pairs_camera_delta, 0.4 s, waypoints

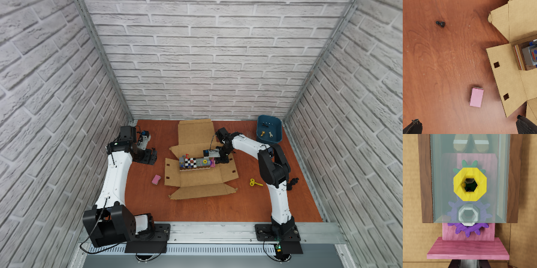R 91 167 982, -34 61 71, -10 -78 62, 16. L -270 116 804, 6 26 96, 98 14 -10, 85. Camera 901, 1 -63 -78

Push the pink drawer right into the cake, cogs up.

R: position x=-2 y=+2 z=+0 rotation rx=-0.4 ry=-0.3 rz=+0.1 grip=-6 | L: position x=+0 y=+0 z=+0 grip=-1
